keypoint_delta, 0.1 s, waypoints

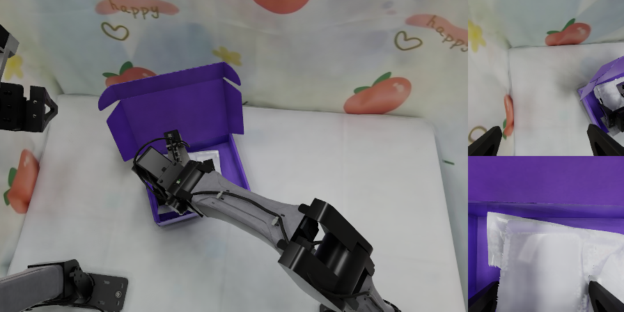R -114 749 246, -12 89 43, 96 -1 29, 92. L -351 484 286, 5 88 48, 99 1 -12, 92. Camera 786, 0 93 38, 100 0 0

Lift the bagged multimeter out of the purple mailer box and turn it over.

R506506491500504490500505491 L500500500
